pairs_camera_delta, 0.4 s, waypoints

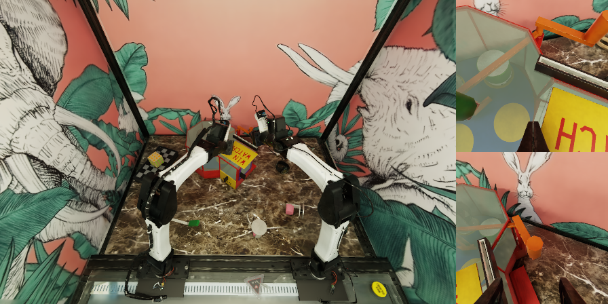R 134 -91 888, -35 -29 89, 92 -29 26, 54. L -3 -33 899, 32 -9 94, 94 18 -30, 0. Camera 874, 1 -65 -76

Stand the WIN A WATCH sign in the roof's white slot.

R: position x=+0 y=+1 z=+0 rotation rx=-0.4 ry=+0.3 rz=+0.1 grip=+1 | L: position x=+18 y=+29 z=-14 rotation rx=-3.5 ry=+0.1 rz=+0.9
